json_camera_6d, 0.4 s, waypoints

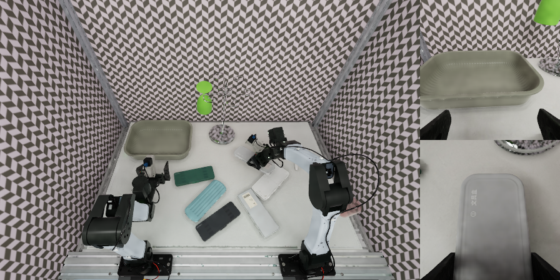R 217 92 998, -48 26 84, 65 -55 53, 78. L -242 108 916, 7 -68 73, 100 3 -6, 93. Camera 897, 0 -63 -77
{"right": {"position": [0.217, 0.092, 0.998], "rotation": [-0.596, -0.797, -0.095, 0.646, -0.546, 0.533], "gripper": 0.078}, "left": {"position": [-0.242, 0.108, 0.916], "rotation": [-0.018, -0.731, -0.682, 0.998, 0.032, -0.060], "gripper": 0.093}}

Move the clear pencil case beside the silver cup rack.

{"right": {"position": [0.250, 0.046, 1.008], "rotation": [-0.312, -0.950, -0.027, 0.916, -0.308, 0.257], "gripper": 0.036}, "left": {"position": [-0.242, 0.108, 0.916], "rotation": [-0.018, -0.731, -0.682, 0.998, 0.032, -0.060], "gripper": 0.093}}
